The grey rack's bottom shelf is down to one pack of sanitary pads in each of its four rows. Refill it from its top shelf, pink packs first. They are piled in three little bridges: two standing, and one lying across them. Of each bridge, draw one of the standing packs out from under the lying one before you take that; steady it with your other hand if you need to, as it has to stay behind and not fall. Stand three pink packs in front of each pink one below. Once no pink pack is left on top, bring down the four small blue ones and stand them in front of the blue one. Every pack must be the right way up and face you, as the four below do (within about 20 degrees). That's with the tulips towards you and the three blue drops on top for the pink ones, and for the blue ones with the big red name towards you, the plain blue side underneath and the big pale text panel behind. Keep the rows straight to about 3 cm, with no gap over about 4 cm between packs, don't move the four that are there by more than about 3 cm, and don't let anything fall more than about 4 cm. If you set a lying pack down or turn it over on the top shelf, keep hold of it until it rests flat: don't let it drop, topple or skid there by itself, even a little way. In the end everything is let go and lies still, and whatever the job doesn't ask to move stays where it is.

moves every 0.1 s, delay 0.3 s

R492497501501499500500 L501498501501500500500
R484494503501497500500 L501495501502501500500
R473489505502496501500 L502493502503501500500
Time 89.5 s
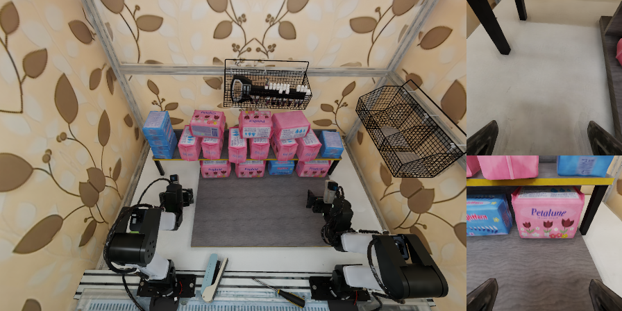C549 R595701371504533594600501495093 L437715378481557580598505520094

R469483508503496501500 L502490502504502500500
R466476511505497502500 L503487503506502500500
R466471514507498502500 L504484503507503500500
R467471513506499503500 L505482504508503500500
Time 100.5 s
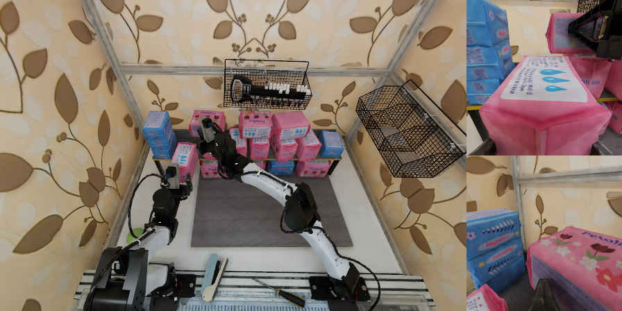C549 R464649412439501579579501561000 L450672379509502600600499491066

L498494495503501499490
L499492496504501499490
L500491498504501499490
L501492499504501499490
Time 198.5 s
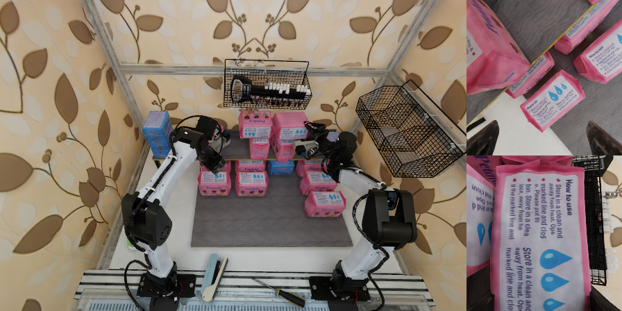C549 R572651416444500583503400502070 L481668385517590540574515435092

R499488490504499499490 L496485506506496498500
R499489491504499499490 L496486505506496498500
R499489494504499499490 L497488504505498499500
R499490496504499500490 L499492503503499499500
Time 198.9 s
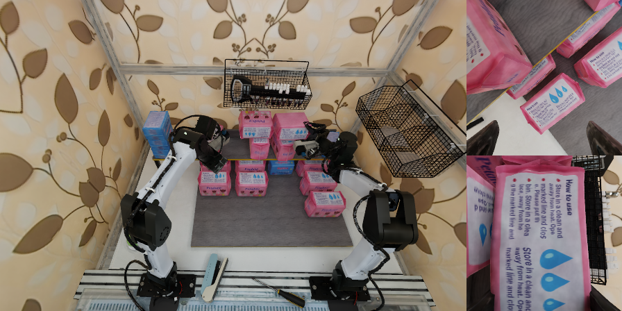C549 R572651415444501583503400503070 L481667386517589542577515437092

R499491498504499500490 L500499502
R499492498503499500490 L500502501
R500493499503499500490 L500502501
R499494499 L501502501
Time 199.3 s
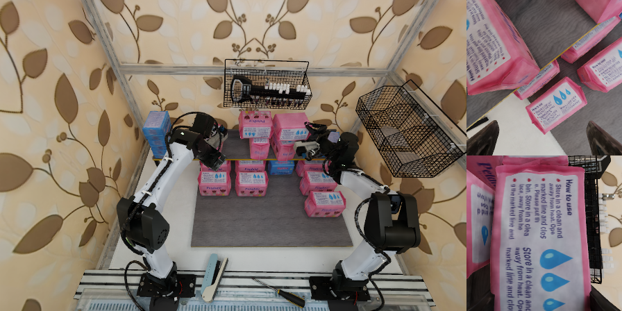C549 R572650414444501583502400502070 L480664387518586547579516440092

R499494499 L501502501
R499496500 L501502501
R500497500 L501502501
L501502501
L501502501
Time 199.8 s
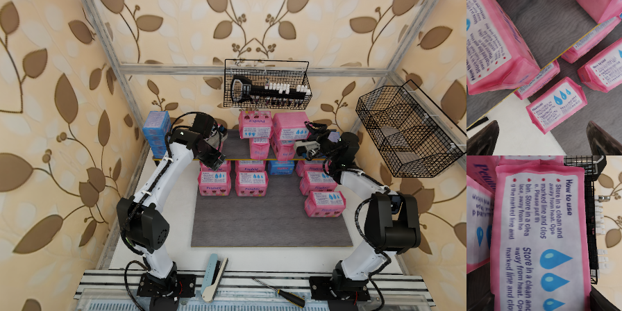C549 R572649414443499582502400500070 L480664387518586547579516441092

L501502501
hold
hold
hold
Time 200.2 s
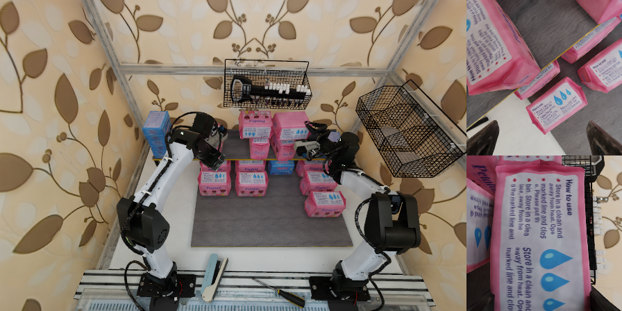C549 R572649414443498582502400500070 L480664387518586547579516441092

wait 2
R500498492 L500499500501498499500
R501496484 L499497501502496498500
R503496472498499500490 L498495502503494497500
R505498464496498501490 L498494503504492496500
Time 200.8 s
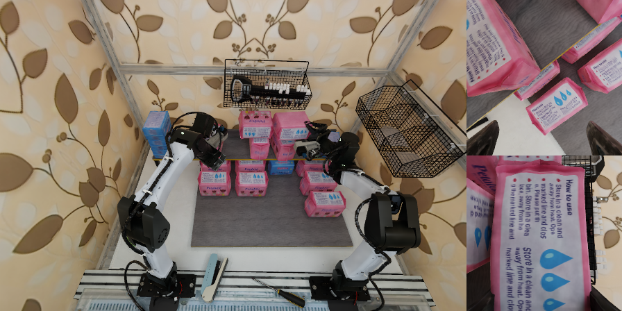C549 R572649413443498582502400500070 L480664387517587547579516440092

R505503460492496501490 L497493503504491496500
R505509460489495502490 L497493502504491495500
R501515461484495502490 L497491502505491495500
R496520461480495502490 L496490501505491495500
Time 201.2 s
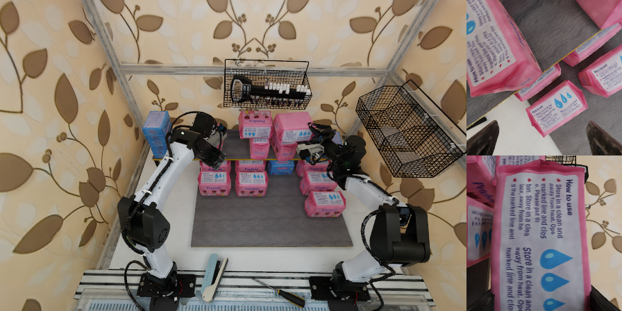C549 R572643404442496581502400496070 L480664388517586548582515444092

R490527462474496502490 L496487501506491495500
R486533463470497502490 L496486501506491495500
R482543467465498501490 L495486501506490495500
R478551471462499500490 L495487501506490495500
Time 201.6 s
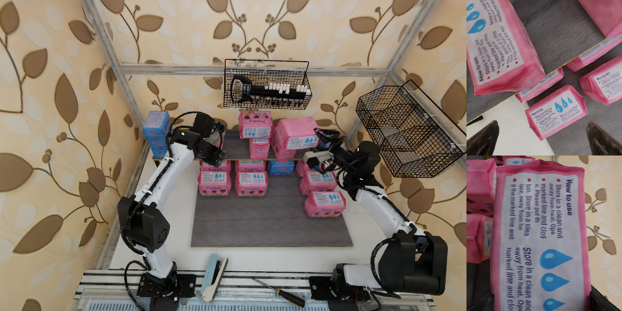C549 R573638390439499579502400501070 L480663390517584551586513451092

R477554475461501499490 L495488501506490495500
R480551478462503498490 L496488501506491495500
R481546478464504498490 L496487501506491495500
R482543478464504498490 L496487501506491495500
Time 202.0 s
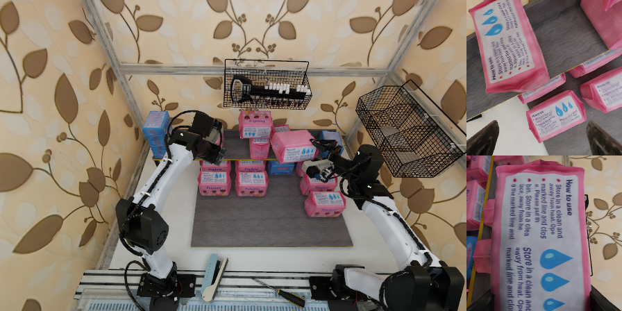C549 R566643379435517574502403524070 L479661391516582555590511458092

R481543477465504497490 L496487501506491495500
R481542477465504497490 L497487501506491495500
R480545478464505496490 L497487501506491495500
R480548479463505496490 L497487501506491495500
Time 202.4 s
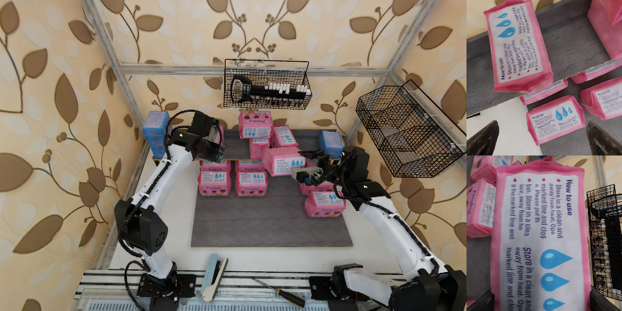C549 R558652371436539566500414551070 L478660392514580558593508465092

R480550480463505495490 L497487501507491495500
R481549479464505495490 L497486501507491495500
R481548478464505495490 L496486501507490495500
R481547477465505495490 L496486502507490495500
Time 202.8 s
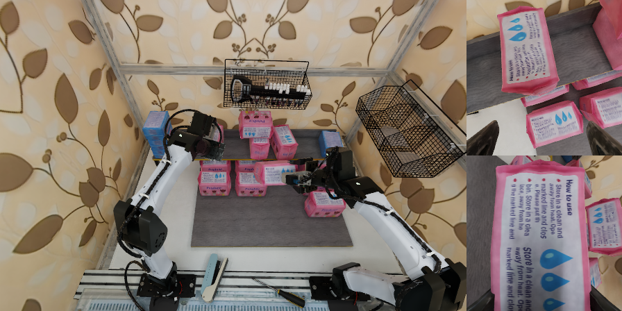C549 R549661364437558552499433574070 L478658394512578562596505474092

R481548478465504495490 L497487502507491495500
R480549479465504495490 L497488502507491495500
R481551481466504494490 L499491503506493496500
R481551482466503494490 L499492504506494497500
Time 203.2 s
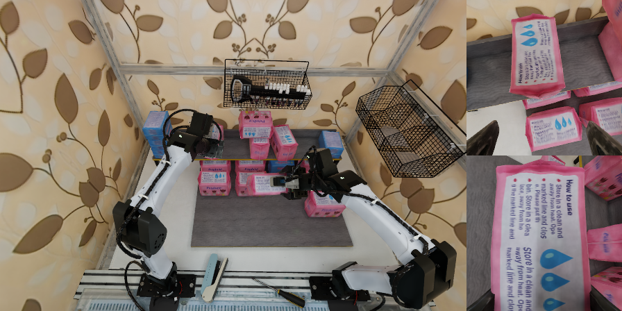C549 R543670359440571537499452588070 L476657395510575565598503482092

R484549485470502495490 L500494503505496498500
R487544487473502496490 L501496502504497499500
R489537487477501498490 L501498502503498499500
R491530488481500499490 L502499502
